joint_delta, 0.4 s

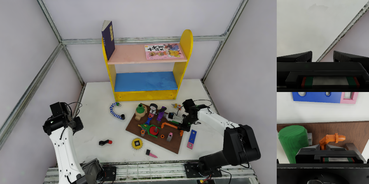R joints 11 86 52 -52 -15 -51, 244 -214 61, 4 27 -96, -89 46 9, 14. L joints 28 62 68 -72 -2 1, 197 415 220, 36 22 -91, -47 88 3, 38. Camera -118 62 877, 65 -1 -76, -3 -100 -2

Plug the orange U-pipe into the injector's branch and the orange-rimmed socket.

R500492509484501500489 L500500500500500500499
